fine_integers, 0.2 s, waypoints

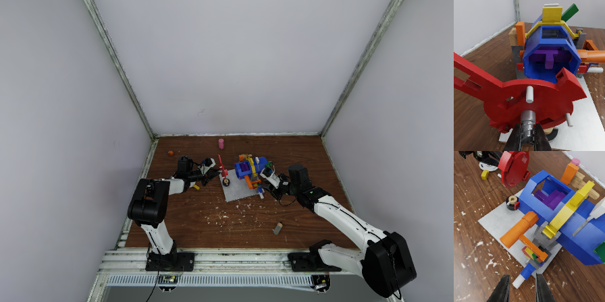R 288 -114 161, 50 62 -60, 82 -56 11, 27. L 389 116 113, 36 -88 -31, -93 -37 -5, 15. Camera -130 49 910, 64 2 -77, 0 -100 -2
28811,-11370,16150,-22212,-12615,-11801,2652,38882,11613,11324,17400,-12313,13103,1464

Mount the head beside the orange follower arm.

28826,-11373,16217,-22153,-12634,-11758,2596,37693,8009,11524,16060,-12622,13713,0
